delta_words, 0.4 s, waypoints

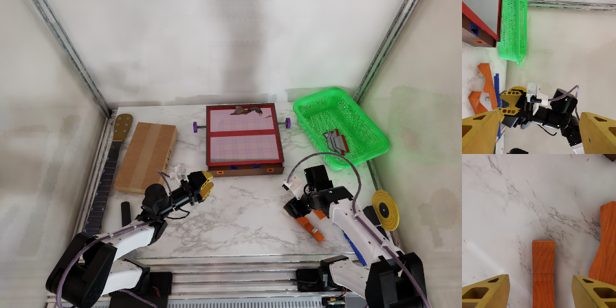R 214 899 347, -27 92 29, 75 1 66, 46. L -78 789 383, 84 4 54, 2 -100 4, 56. Camera 986, -1 85 52, 100 1 0

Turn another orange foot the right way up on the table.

R right 0 open 1 L right 2 up 3 near 4 tipaway 1 cw 1 tipright 1 close 1
